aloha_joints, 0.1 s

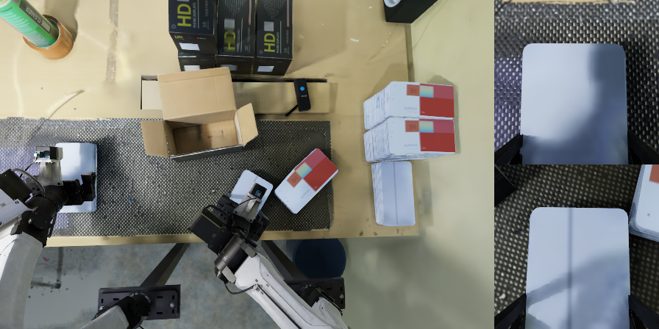R joints 51 98 54 -39 29 79, 255 -48 39, 44 -22 -87, -50 -87 -3, 90. L joints 32 98 51 -16 14 28, 338 396 33, 50 3 -87, 2 -100 -2, 90. Camera 302 10 769, 9 -9 -99, -1 -100 9
[0.567, 1.713, 0.886, -0.278, 0.249, 0.491, 0.95, 0.882, 1.718, 0.948, -0.682, 0.500, 1.374, 0.95]

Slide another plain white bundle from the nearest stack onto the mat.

[0.573, 1.752, 0.911, -0.247, 0.281, 0.492, 0.52, 0.889, 1.773, 1.009, -0.686, 0.550, 1.407, 0.52]
